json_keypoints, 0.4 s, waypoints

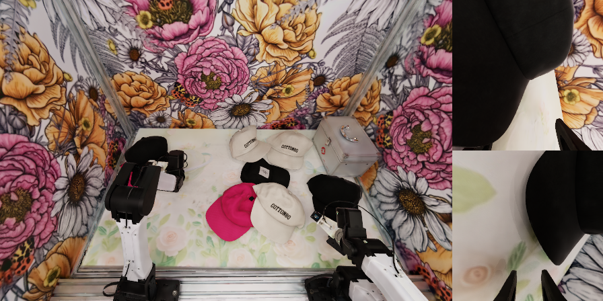R 177 -370 36, 43 -37 -82, 58 -59 56, 27. L 512 314 44, 80 38 -47, 56 -17 81, 67. Camera -61 58 795, 64 -1 -76, -1 -100 0
{"right": {"points": [125.2, -325.8, 135.3, 163.3, -355.8, 23.0, 190.8, -383.5, 49.7]}, "left": {"points": [415.8, 268.4, 99.7, 535.9, 306.4, 79.0, 487.4, 321.5, 8.3]}}

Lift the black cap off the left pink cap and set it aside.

{"right": {"points": [125.2, -326.0, 135.2, 163.1, -356.0, 22.8, 190.9, -383.9, 49.8]}, "left": {"points": [416.3, 271.5, 98.2, 536.1, 308.8, 75.5, 487.3, 323.5, 6.0]}}
